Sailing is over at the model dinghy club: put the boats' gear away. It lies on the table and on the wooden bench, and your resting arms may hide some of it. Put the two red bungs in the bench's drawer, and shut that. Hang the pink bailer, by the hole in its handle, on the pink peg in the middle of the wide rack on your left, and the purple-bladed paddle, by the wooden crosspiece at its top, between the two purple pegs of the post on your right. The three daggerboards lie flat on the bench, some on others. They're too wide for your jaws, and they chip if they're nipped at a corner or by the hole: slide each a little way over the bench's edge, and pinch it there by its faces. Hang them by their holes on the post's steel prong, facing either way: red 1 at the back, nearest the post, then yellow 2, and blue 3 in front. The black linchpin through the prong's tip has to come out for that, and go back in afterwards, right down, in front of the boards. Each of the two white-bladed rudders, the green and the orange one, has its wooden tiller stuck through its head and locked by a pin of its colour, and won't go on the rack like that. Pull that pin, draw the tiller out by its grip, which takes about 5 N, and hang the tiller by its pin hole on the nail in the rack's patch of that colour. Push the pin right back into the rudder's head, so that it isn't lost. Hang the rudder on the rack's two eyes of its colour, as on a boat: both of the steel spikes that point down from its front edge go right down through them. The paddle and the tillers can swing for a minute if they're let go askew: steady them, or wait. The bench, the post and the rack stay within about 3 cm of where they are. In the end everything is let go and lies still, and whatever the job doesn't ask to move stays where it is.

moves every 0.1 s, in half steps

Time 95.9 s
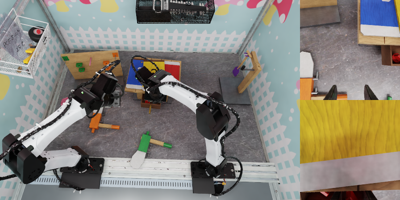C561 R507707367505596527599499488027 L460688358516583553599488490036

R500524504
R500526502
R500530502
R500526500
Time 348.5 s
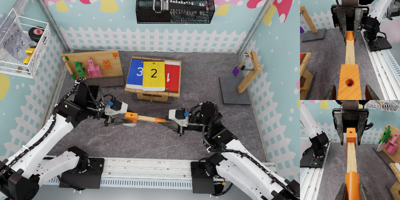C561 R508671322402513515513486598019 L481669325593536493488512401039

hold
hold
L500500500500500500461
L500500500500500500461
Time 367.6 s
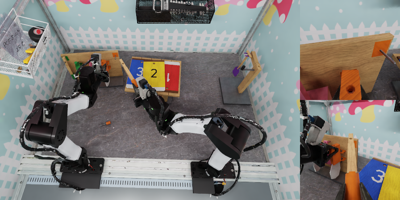C561 R482675369447501585585499553019 L440688408514525596599500486020

L500508494
L500506494
L500506494
L500506494
L500508494
L500506494
L500506494
L500508494
L500506494
L500506494
L500506494496500502522
L500506494496500502522
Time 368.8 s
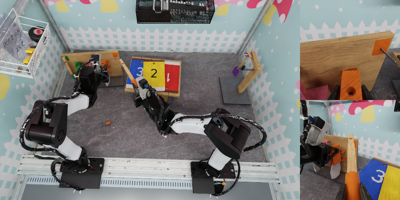C561 R482675369447501585585499553019 L440689408514527595599500486035

L500504494498500502513
L500498496
L500496496
L500494498
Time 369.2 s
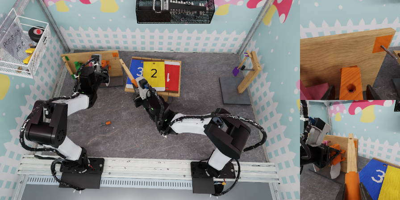C561 R482675369447501585585499553019 L440690407514528595599500486041

R494498502504500498490 L500492490
R488498505508500496490 L497488484
R476492511520500489490 L494480466
R467484516529498485490 L492464452506500498500
R457472518539498480490 L489440438504500492500
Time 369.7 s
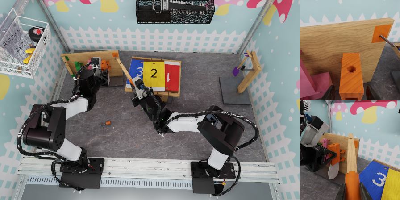C561 R478676372447499585585490553019 L439691402514530594599500486041

R451464518545496478490 L487428433497500488500
R451460518547496478490 L485424431485500481500
R451460516547494478490 L485434427475500477500
R462464510539494484490 L485458443473500479500
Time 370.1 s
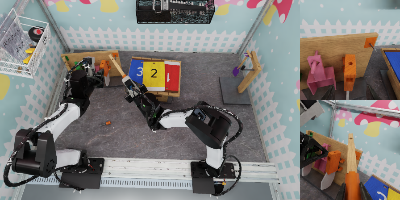C561 R471674376445490583581471550019 L437679392516532593599492486041

R464466510539494482490 L485458443469498477500
R462468512541494482490 L485458437463498474500
R466472510535496484490 L487460443469498477500
R468476511533496484490 L485446437469498473500
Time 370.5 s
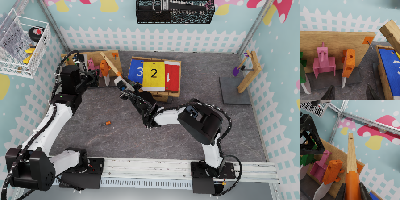C561 R465671378442482579577456547019 L435672385518544588597480490041

R470478511533496482490 L487448429465498470500
R476478509527498487490 L489460440471498475500
R482484505522498489490 L500456448471496473500
R488488503518498491490 L508462454467496469500
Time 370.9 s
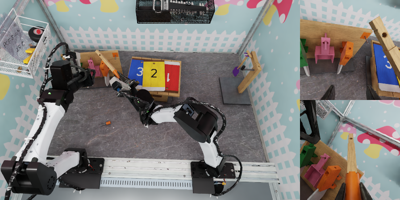C561 R461669380440478577573446542019 L434666379522554581594467496041

R492490500514498495490 L515456475460492466500
R496492502510498498490 L522458495458488464500
R498494500508498500490 L532472509454486464495
R500494502506498500490 L537480512452486466495
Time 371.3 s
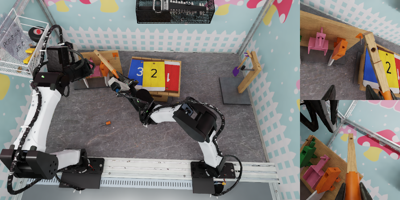C561 R460669380439476575572443540019 L436659382526565571588454510038

R500494502 L539478510457486468495
R500494502 L534476506461486472500
R500494502 L528478499467486475500
R500496500 L524480495471488481500
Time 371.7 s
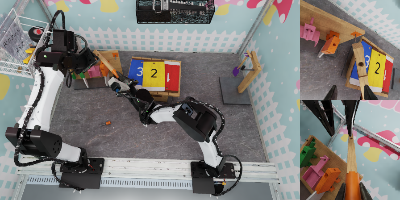C561 R460668380438476575571443540019 L441656387530573561581446525035

L520484491475490485500
L518484491479492487500
L514484491483494489500
L514484491485494489500
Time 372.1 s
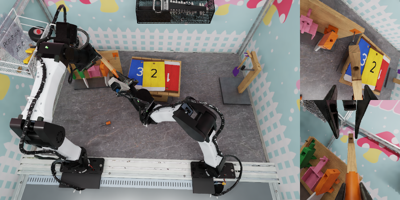C561 R460668380438475575571443540019 L443655388532578555577445534035

L514482493488494491500
L514482495488496491500
L512484493490498492500
L508488490494498494500
